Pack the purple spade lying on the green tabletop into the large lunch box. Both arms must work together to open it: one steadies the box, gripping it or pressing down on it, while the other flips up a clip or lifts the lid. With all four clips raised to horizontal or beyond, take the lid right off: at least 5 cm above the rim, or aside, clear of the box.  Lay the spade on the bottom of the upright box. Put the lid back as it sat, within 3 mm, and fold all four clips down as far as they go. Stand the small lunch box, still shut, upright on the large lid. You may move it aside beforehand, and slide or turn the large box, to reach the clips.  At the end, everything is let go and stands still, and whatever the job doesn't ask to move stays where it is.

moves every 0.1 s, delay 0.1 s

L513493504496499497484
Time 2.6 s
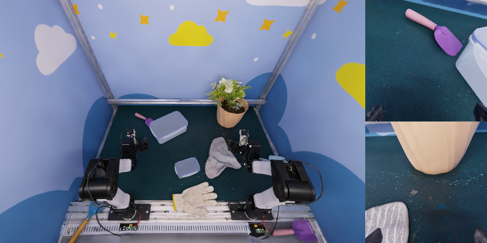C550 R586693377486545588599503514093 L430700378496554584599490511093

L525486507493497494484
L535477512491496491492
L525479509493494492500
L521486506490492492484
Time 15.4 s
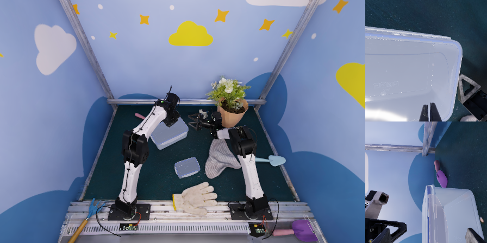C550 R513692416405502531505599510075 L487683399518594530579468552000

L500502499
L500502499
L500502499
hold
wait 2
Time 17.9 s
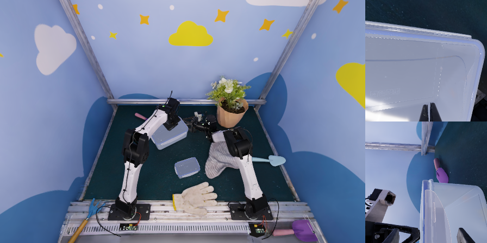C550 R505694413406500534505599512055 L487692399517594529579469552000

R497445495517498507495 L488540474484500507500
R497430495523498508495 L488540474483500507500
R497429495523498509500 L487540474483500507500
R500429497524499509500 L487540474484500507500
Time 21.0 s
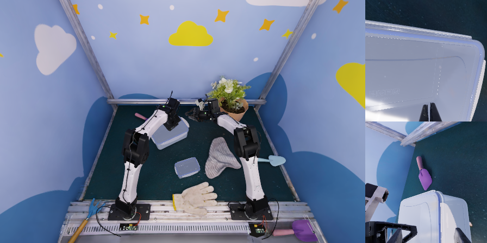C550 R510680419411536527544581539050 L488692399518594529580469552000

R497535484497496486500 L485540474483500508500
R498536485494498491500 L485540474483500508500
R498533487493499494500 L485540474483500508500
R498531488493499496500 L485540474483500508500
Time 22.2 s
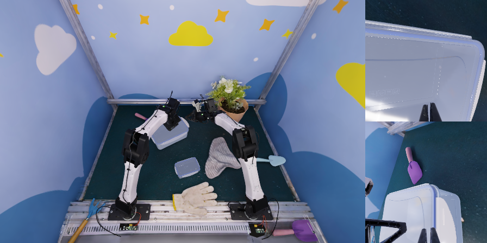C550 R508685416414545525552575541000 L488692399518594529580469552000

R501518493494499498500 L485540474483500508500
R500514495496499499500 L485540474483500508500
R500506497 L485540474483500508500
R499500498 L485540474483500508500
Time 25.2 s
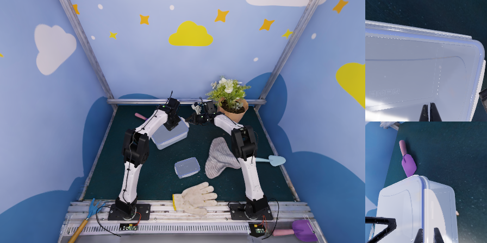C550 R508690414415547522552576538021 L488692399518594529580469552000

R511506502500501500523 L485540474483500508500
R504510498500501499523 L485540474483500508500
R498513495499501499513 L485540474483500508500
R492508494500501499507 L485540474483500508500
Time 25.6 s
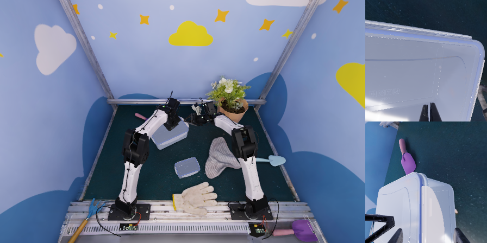C550 R509693413415548521552577537055 L488692399518594529580469552000

R488502495 L485540474483500508500
R486498495 L485540474483500508500
R488495496 L485540474483500508500
R496489502502503500490 L485540474483500508500
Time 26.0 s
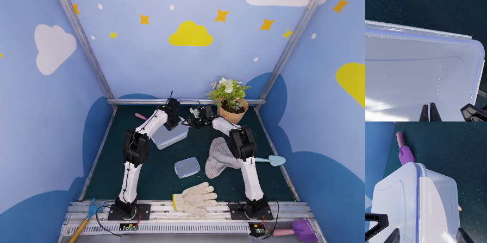C550 R504695409414548519552577538055 L488692399518594529580469552000

R502485506502504500490 L485540474483500508500
R507483508502504500484 L485540474483500508500
R508481509502503500489 L485540474483500508500
R509482509503502500476 L485540474483500508500
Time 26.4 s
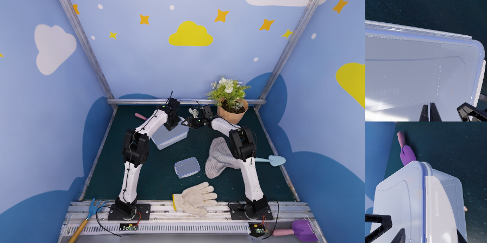C550 R505694410415548521552577536037 L488692399518594529580469552000

R508485508503501500483 L485540474483500508500
R509488508502501500491 L485540474483500508500
R510491508 L485540474483500508500
R507491507 L485540474483500508500
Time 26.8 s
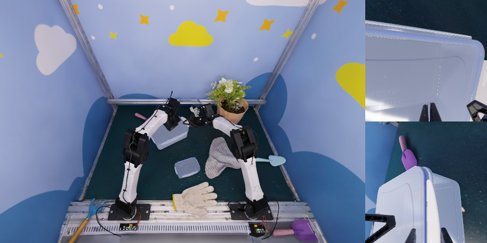C550 R505692411415548522552577537021 L488692399518594529580469552000

R508490507501501500493 L485540474483500508500
R509489508501501500493 L485540474483500508500
R508490508501501500481 L485540474483500508500
R507491507501501500485 L485540474483500508500
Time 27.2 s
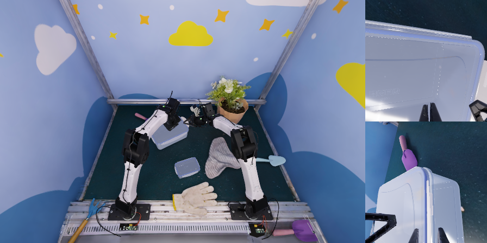C550 R506691411415547521552577538009 L488692399518594529580469552000

R506493507501501499491 L485540474483500508500
R506493507501502500491 L485540474483500508500
R507493507500502500492 L485540474483500508500
R506493507 L485540474483500508500
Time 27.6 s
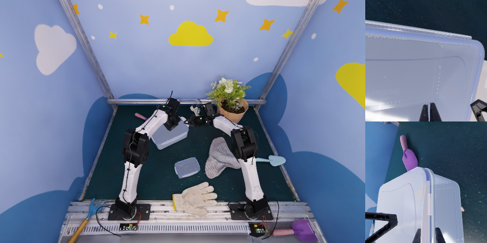C550 R506691411415548521552576538009 L488692399518594529580469552000

R506493507 L486540474483500508500
R505494506 L485541474483500508500
R505494506 L484541474483500508500
R503495506 L484541473483500508500
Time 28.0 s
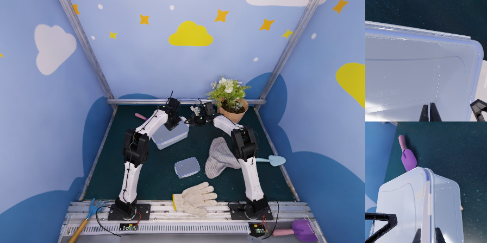C550 R507691411415549521553576537009 L489692399519594530580468551000

R503495506 L484541473483500508500
R502495505 L484542472482500509500
R501495505 L483542472482499509500
R500495504 L482542472482499509500
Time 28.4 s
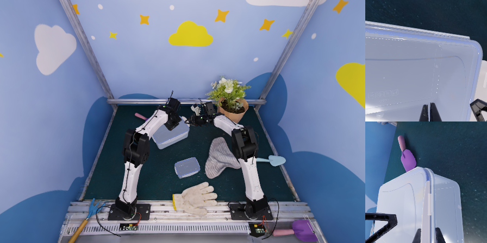C550 R507691411415549521553576536009 L489692399519593530580467551000

R500495504 L482542472482499509500
R500495504503500501520 L482542471482499509500
R500495504503500501520 L481542471482499509500
R499496503503500501515 L482541472482499509500
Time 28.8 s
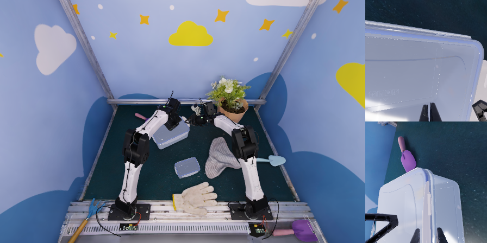C550 R509688414415546524552576538027 L489692399519593530580467551000

R495508493 L482540472482499509500
R492516484495497497500 L482540472482499509500
R493517485494498497500 L482540472482499509500
R497514487495499497500 L482540472482499509500
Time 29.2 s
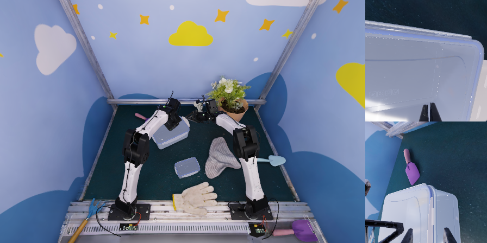C550 R510686416414545526552576540027 L489692399519593530580467551000

R501509492497500498500 L482540472482499509500
R506502499 L482540472482499509500
R509496504501503500500 L482540472482499509500
R507494504502503500500 L482540472482499509500
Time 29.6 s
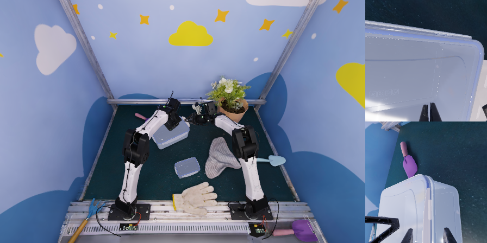C550 R509689414415546524552576538027 L489692399519593530580467551000

R506494503502502500472 L482540472482499509500
R506493505502502500472 L482540472482499509500
R505493505502502500490 L482540472482499509500
R504491504501502501494 L483541471482500509500
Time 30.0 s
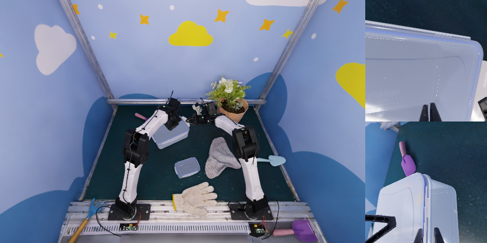C550 R509690413415547524553576539007 L489692399519593530580467551000

R504491504501502501494 L483541471482500509500
R504492504501502501494 L483541471482500509500
R503492504 L483541471482499509500
R503492503 L483541471482499509500
R503492503 L482541471482499509500
R503492503 L482541472482499509500
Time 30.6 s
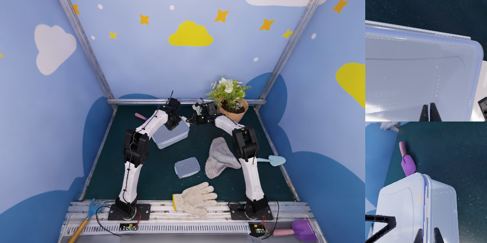C550 R509690413415547525553576538007 L489692399519593530580467551000

R503492503 L482541472482500509500
R503492503 L483541471482500509500
R503493503 L483541471482500509500
R502493503 L483542471482499509500
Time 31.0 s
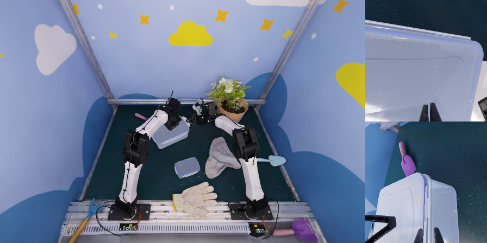C550 R509690413415547525553576538007 L489692399519593530580467551000

R502493503 L482542471482499509500
R501493503 L482542471481499509500
R501493503 L482542470481499509500
R500494503 L482542470481500509500
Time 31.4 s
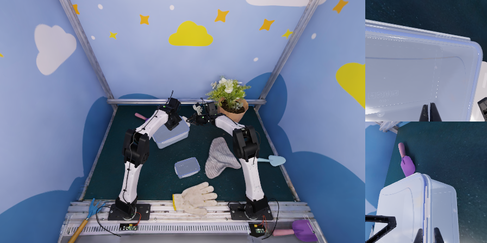C550 R510690413416547525554576536007 L489692400519593531580467551000

R500494502 L482542470481500509500
R500494502502499500514 L481542470481499509500
R500494502502499500514 L481542470481499509500
R499494502502499500511 L481542470481499509500
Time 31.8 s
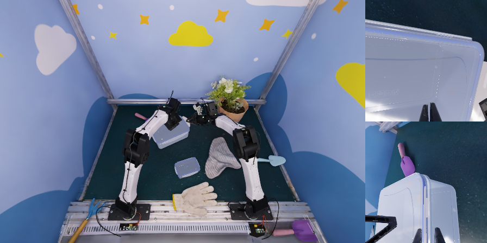C550 R512686415416546528553576537019 L489692399519593530580467551000

R494508497 L482540471482499509500
R490531490495496497500 L482540471482499509500
R492541489492497496500 L482540471482499509500
R492541492492498496500 L482540471482499509500
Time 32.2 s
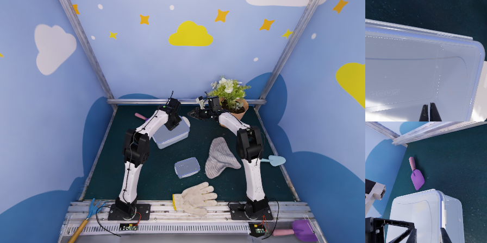C550 R512678417415542532552575542019 L489692399519593530580467551000

R493538496492499497500 L482540471482499509500
R497528498494500497500 L482540471482499509500
R500515500497501498481 L482540471482499509500
R500510500498501499481 L482540471482499509500
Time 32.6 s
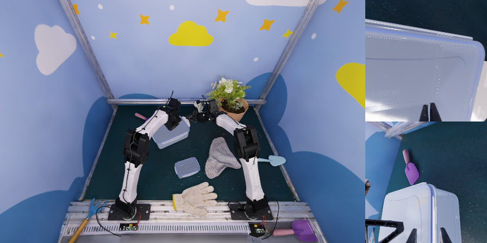C550 R511686416415545528553576539006 L489692399519593530580467551000

R500508500498501499494 L482540471482500509500
R500508500 L482540471482500509500
R500508501 L482540471482499509500
R500508501 L482540471482499509500
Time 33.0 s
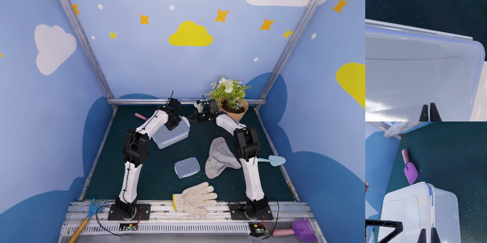C550 R511686416415545528553576538001 L489692399519593530580467551000

R500508500 L482540471482499509500
R500507501 L482540471482499509500
R500507500 L482540471482499509500
R500507500 L482540471482499509500
R500507500 L482540471482499509500
R500507500 L482540471482500509500
R500507500 L482540471482500509500
R500507500 L482540471482499509500
R500504500499500499514 L482540471482499509500
R500502500499500499514 L482540471482499509500
R501502499499500499520 L482540471482500509500
R501495499501500500510 L482540471482500509500
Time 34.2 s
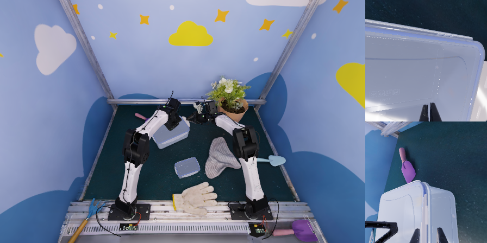C550 R510690416416547527554576536018 L489692399519593530580467551000

R502490500 L482540471482500509500
R502490501 L482540471482500509500
R502490500 L482540471482500508500
R502490500 L482540471482500509500
R502490500 L482540471482500509500
R502490500 L482540471482500508500
R502490500 L482540471482500509500
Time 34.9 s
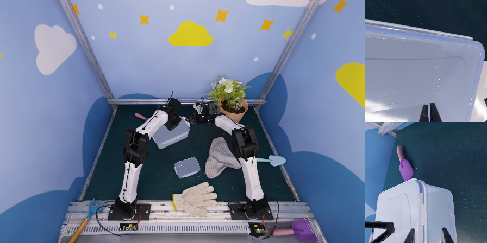C550 R510691416416547527554576535023 L489692399519593530580467551000

R501489501 L482540471482500509500
R501488501 L482540471482499509500
R501488501 L482540471482500509500
R501489501 L482540471482500509500
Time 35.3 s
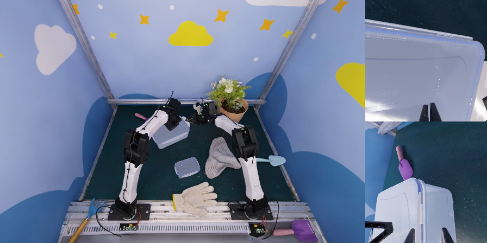C550 R510691416416547527554576535023 L489692399519593530580467551000

R501489501 L482540471482500509500
R500489500 L482540471482500509500
R500490500 L482540471482500509500
R500492500 L482540471482500509500
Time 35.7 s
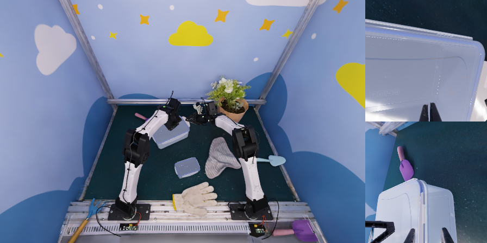C550 R510689416416546527554576537023 L489692399519593530580467551000

R500497500 L482540471482499509500
L482540471482500509500
L482540471482500508500
L482540471482500509500
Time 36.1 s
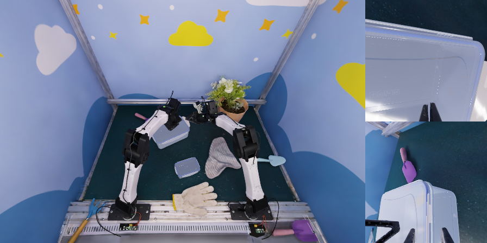C550 R510688416416546528554576538023 L489692399519593530580467551000

L482540471482500509500
L482540471482500509500
L482540471482500509500
L482540471482500509500
R499504499499500500495 L482540471482499509500
R498506498499500500495 L482540471482499508500
R499506498 L482540471482500509500
R500506499 L482540471482500509500
R500504500500500500481 L482540471482500509500
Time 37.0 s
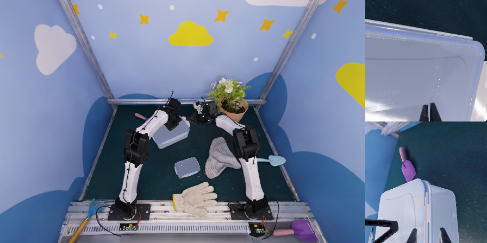C550 R510689415416546527554576537018 L489692399519593530580467551000

R499502501500500500481 L482540471482500509500
R500502500 L482540471482500509500
R500503501 L482540471482500509500
R500503501 L482540471482499508500
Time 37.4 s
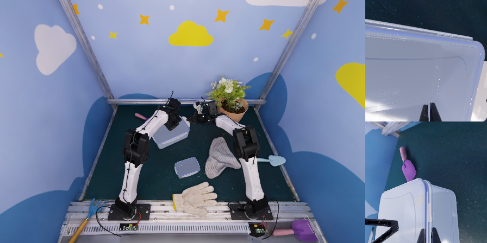C550 R510689415415546527553576538001 L489692399519593530580467551000

R500503500 L482540471482500508500
R500503500 L482540471482500509500
R500503500 L482540471482500509500
R500503501 L482540471482500508500
R500503500 L482540471482499509500
R500503501 L482540471482500509500
R500503500 L482540471482500509500
R500503500 L482540471482500509500
R500503500 L482540471482500508500
R500503501 L482540471482500508500
R500502500 L482540471482500509500
R500502500 L482540471482500509500
R500502500 L482540471482500509500
R500502500 L482540471482500509500
R500502500 L482540471482500508500
L482540471482500508500
L482540471482500509500
L482540471482500509500
L482540471482500509500
L482540471482499509500
L482540471482499509500
L482540471482500509500
L482540471482500509500
L482540471482500508500
L482540471482499509500
R500506500 L486529478486500506500
R500512500 L489517486491500504500
R500511500 L492506493496499502500
R500511500 L495495500500499501500
R500511500 L495483499
R500511500 L494470498
R504512488498508499499 L493471496498500501500
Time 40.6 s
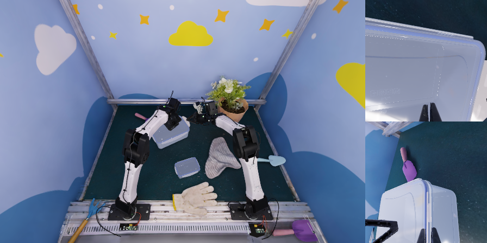C550 R510688416415545528552577537001 L489690399518594530580468551000

R509513477497516498499 L491480493497500502500
R511513466496523497499 L489494487494500503500
R510513463494526497499 L488496486494500503500
R508513463493528497499 L489494489495500503500
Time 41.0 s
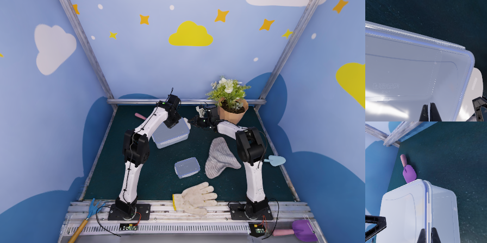C550 R513688407420542543556577530001 L488687397517595527580471552000

R509512463493529498499 L489492490496501502500
R509512463493530498499 L489491490496501502500
R509512462493530498499 L488490491497501502500
R508511463493530498499 L489489490497501502500
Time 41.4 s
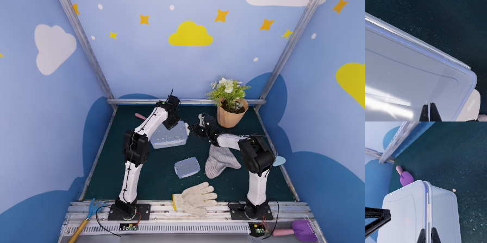C550 R513689395434541562561578514001 L486688394515596522581476554000

R508512462493530497499 L489488490497501502500
R508512462493531497499 L489487489497501502500
R509512462493532498499 L488486490497501502500
R509512462493532498499 L488485490497501502500
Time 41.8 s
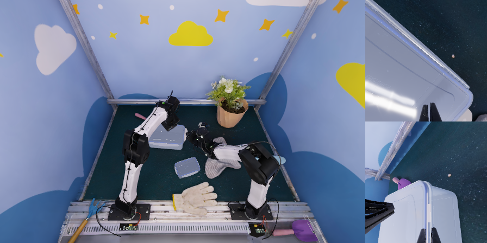C550 R510689382451541577561579497001 L485689391512598517582480554000

R510511463493533498499 L488484490497501502500
R510511463493533498499 L489484490497501502500
R509509463493533497499 L489485489497501502500
R507510465493533497499 L488486489497501502500
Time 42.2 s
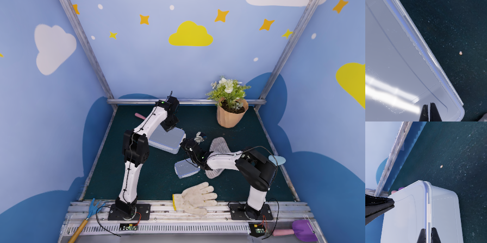C550 R506689370473540588556580480001 L483688389511599513582484555000

R505511467494533497499 L488486489497501502500
R510512475494528496499 L487486489497501502500
R514511480494521496499 L487485488497501502500
R519511487494514496499 L488484488497502502500
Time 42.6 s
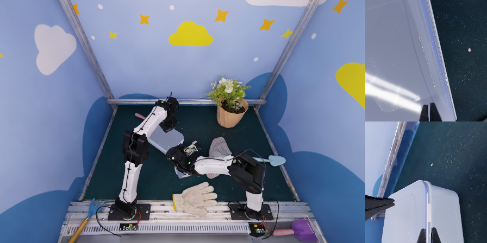C550 R501689361495541591548581466001 L481688386508599509583488555000

R519511491494508495499 L488484488497502502500
R517507494494505495517 L488483488497502502500
R514503494494503494517 L488483488498501501500
R512500493495501495530 L487482489498501501500
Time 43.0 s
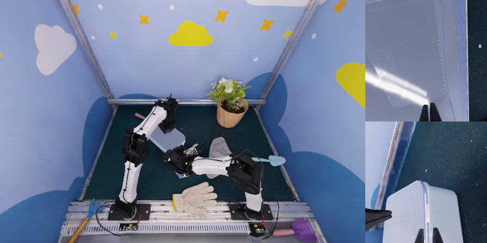C550 R504690359502543590547580461017 L480689383506600504584492554000

R507495494496501497519 L487483488497501501500
R504488486497501498516 L489482489
R502481479498500500507 L491482491
R509477489500492502507 L493482494
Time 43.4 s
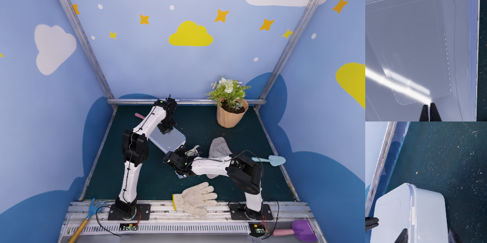C550 R505692356504546589550576459041 L478689381505600501584495554000

R519474503502484503500 L494481496
R526475517503478505505 L495481496
R521474528504474507500 L495481496
R509475532505471509505 L495483497
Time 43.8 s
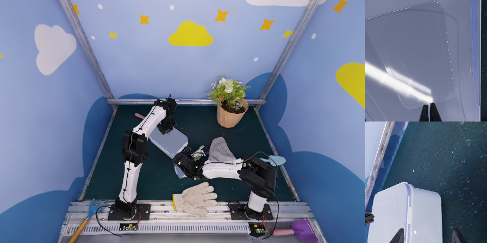C550 R516692358491547588556575465047 L477688381505600500584496554000

R501475530506468511500 L497486498
R494473530507466513505 L499491499
R492472530508465514500 L501497500
R487471530508464514500 L501502500
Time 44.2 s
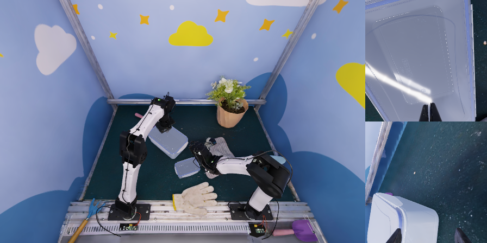C550 R523694369467547582557579478053 L476683380505600503584494554000

R484473529508464514500 L501503500
R480479526507464514506 L501503500
R477479526506464515506 L501503500
R474472527507464516505 L501503500
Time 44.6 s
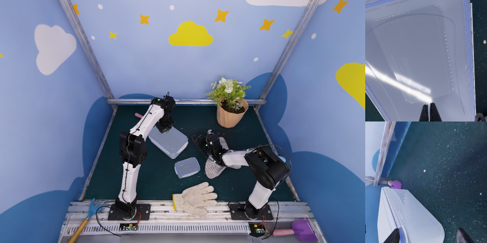C550 R523697381442543570553585492058 L477683380506600502584494554000

R473468527507465517500 L500503500
R473470524506466517505 L499504498
R474474520504466517500 L498506497
R474477517503467516500 L497508496
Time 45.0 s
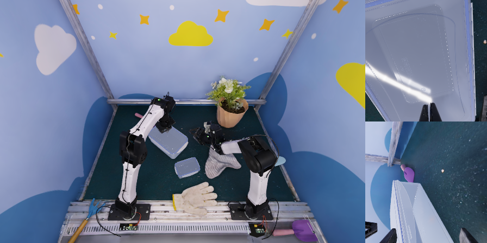C550 R517696393420532551540592505063 L476685380505600501584495554000

R475477514502468516500 L497505497
R474479511500468516505 L497502499
R475481508497469515505 L497500500503500499500
R478483504495471514500 L497500501503500499500
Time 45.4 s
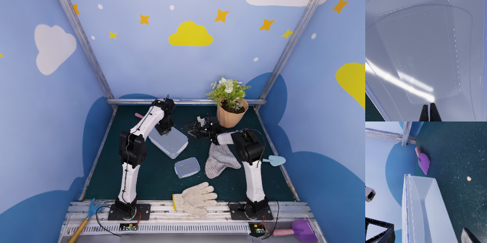C550 R508696401405519526523596515068 L475687378505600499584497554000

R482484500494474512500 L497501501503500500500
R486484498494478510500 L498502501
R493483496495484507500 L498501502
R495483496495487506500 L498499503
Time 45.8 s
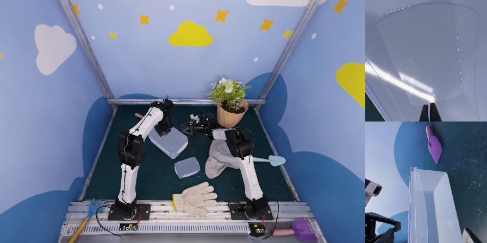C550 R501698403401511507512598513068 L475688377505600500584496554000

R495483498496488506500 L499498503
R494484501497488506500 L498498502
R493485500497488506500 L498498502
R493484499497488505500 L498498501
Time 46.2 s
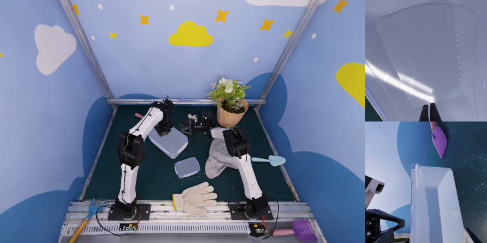C550 R499699404400507498507599510068 L475688377505600500584496554000

R493483499497488505500 L498497502
R496482499499491504500 L498498501
R499483498499493503500 L498499502
R500483496499495503500 L499500501
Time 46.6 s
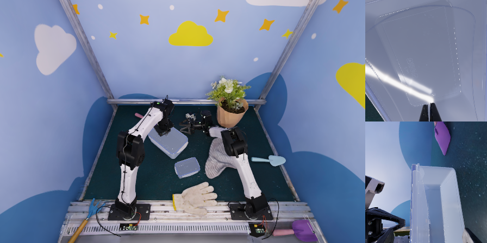C550 R497699405400504492503600508068 L475687378505600502584495554000

R500483498500495502500
R500483498501496502500
R500483499501496502500
R500485499501497502500
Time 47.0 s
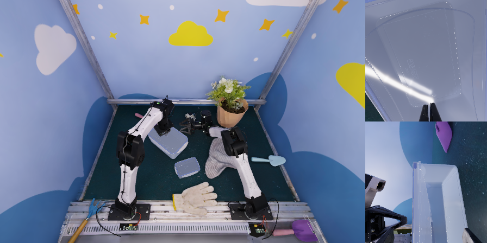C550 R497698405401503490502600507068 L474687378505600502584495554000

R500488500
R501492500
R501494501
R500494501
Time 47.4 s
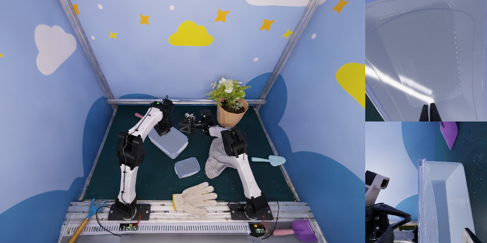C550 R497696404401502488501600506068 L474687378505600502584495554000

R500494501
R500495501
R500495501
R499495501
R500495501
R500495501
